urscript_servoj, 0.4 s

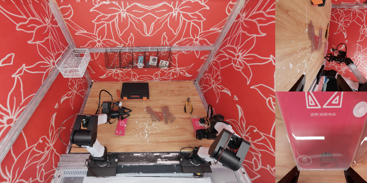R joints -37 76 34 -49 1 -38, 139 -412 25, 1 0 -100, 0 -100 0, 80. L joints -3 94 35 11 65 -47, 305 137 109, 25 -92 -30, 10 -28 95, 55. Camera -131 61 897, 64 1 -77, -1 -100 -2
servoj([-0.6528, 1.3239, 0.5968, -0.8499, 0.0093, -0.6586]) # right
rq_move(36) # right
servoj([-0.0492, 1.6411, 0.6167, 0.1917, 1.1360, -0.8119]) # left
rq_move(105) # left

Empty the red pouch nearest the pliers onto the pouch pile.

servoj([-0.6491, 1.3261, 0.5856, -0.8410, 0.0075, -0.6547]) # right
rq_move(53) # right
rq_move(104) # left
